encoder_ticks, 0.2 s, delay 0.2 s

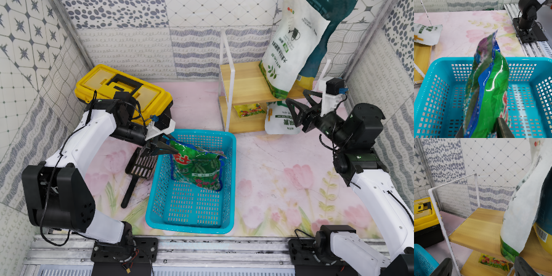R joints 1 57 40 15 -32 4, 346 -207 318, 84 55 -4, 54 -84 -9, 64. L joints -5 86 71 -74 59 90, 249 143 215, -6 -86 -50, -100 7 0, 27. Camera -127 25 842, 55 3 -84, 2 -100 -3
2055,2692,2503,2216,1679,2091,64,1997,3025,2856,1210,2721,3068,27

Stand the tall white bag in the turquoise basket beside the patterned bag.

2031,2716,2650,2115,1769,2130,65,1997,3025,2856,1210,2721,3068,0
